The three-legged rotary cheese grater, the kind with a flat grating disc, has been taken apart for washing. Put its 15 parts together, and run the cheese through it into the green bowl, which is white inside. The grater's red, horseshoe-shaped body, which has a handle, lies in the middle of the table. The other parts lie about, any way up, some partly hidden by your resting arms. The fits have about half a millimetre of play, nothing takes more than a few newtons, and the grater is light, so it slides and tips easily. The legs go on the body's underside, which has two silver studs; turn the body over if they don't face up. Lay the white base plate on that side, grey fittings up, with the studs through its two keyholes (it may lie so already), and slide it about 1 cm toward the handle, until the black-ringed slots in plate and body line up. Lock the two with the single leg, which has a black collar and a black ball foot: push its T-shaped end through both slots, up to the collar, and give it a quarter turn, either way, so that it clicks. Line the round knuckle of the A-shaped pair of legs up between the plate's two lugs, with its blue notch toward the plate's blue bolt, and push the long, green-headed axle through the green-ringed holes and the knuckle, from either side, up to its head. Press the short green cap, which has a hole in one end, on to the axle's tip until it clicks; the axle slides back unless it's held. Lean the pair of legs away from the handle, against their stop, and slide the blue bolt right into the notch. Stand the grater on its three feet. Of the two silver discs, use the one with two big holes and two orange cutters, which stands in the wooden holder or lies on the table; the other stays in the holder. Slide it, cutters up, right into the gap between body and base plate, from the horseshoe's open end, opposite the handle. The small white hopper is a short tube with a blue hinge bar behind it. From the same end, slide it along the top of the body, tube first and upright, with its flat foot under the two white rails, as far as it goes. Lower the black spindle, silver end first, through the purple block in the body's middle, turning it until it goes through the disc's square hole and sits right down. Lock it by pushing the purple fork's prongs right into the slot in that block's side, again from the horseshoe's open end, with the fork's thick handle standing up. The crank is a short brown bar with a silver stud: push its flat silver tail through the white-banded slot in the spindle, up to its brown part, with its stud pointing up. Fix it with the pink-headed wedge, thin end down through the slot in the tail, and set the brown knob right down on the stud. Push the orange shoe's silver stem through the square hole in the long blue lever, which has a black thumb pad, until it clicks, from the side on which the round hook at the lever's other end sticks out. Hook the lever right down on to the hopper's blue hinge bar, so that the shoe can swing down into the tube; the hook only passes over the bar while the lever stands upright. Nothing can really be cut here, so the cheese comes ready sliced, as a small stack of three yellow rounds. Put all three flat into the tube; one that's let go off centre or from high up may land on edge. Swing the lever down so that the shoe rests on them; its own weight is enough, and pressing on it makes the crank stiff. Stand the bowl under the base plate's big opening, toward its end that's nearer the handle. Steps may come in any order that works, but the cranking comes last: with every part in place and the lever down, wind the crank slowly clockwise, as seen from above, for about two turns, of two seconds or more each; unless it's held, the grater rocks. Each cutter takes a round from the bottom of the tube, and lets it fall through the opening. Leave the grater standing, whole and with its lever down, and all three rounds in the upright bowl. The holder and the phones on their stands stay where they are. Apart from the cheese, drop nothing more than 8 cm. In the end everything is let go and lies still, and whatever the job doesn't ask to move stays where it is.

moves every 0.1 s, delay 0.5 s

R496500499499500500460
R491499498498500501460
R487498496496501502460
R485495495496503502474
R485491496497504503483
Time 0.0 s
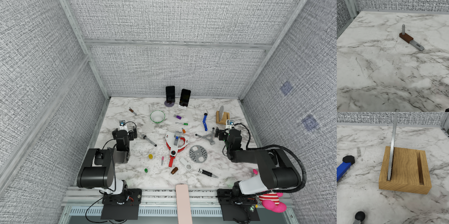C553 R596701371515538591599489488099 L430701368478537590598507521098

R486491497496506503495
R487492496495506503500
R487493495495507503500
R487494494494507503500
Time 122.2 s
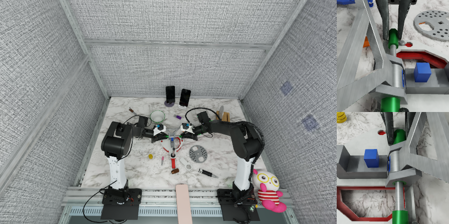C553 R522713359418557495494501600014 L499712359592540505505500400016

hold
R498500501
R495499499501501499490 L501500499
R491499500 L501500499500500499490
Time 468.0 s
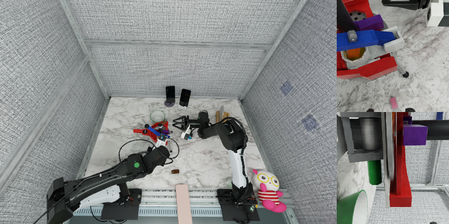C553 R507692372400500500500400499044 L492684322526566570593503462027

L496515501505488497500
L497512502506489497500
L496515500505491499500
L495515500505492500500
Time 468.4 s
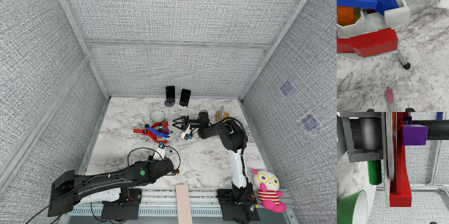C553 R507692372400500500500400499044 L492694318520565573596502472027

L494511501505493500500
L495509502505493500500
L494509502505494501500
L494509501505494501500
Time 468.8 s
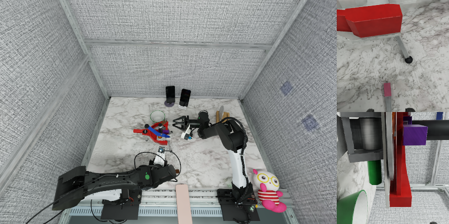C553 R507692372400500500500400499044 L492699316517564575598500478027

L494510501505494502500
L494507502505495502500
L493504503505495502500
L493502504505496502500
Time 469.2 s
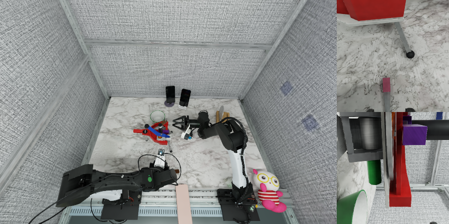C553 R507692372400500500500400499044 L493702315515564576598498482027

L493501504505496503500
L492501504505497503500
L492501504505497504500
L493501503504497504500
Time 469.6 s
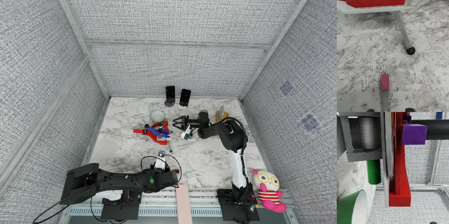C553 R507692372400500500500400499044 L493704315515563576599497483027

L496500502503498503500
L497500501
L498499501
hold
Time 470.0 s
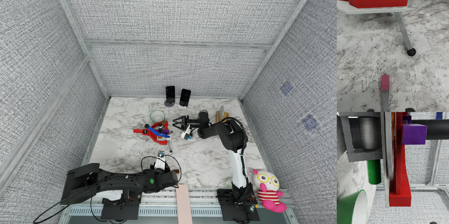C553 R507692372400500500500400499044 L492705315513562577599498485027

hold
hold
hold
hold
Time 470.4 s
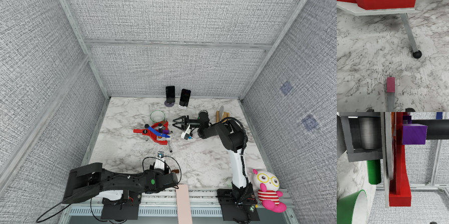C553 R507692372400500500500400499044 L491705315511560579599500487027

hold
L503511509499500499511
L504521516499499499511
L505524517499499499506
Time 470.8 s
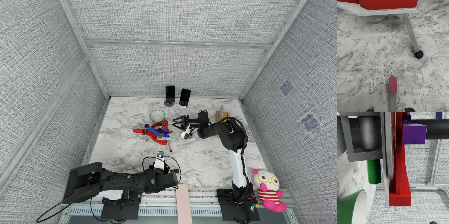C553 R507692372400500500500400499044 L491705315510560579599501487027

L508524514
L513519512499503496500
L513517512499503496500
L512515509499503496500
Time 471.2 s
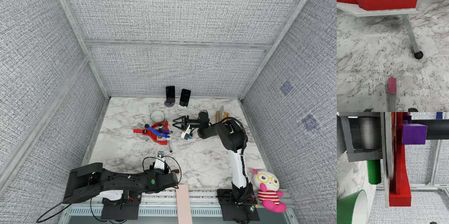C553 R507692372400500500500400499044 L490707318508560580599502489038

L512512507498503496500
L510510506498503496500
L508510505498503496500
L507510504498503497500
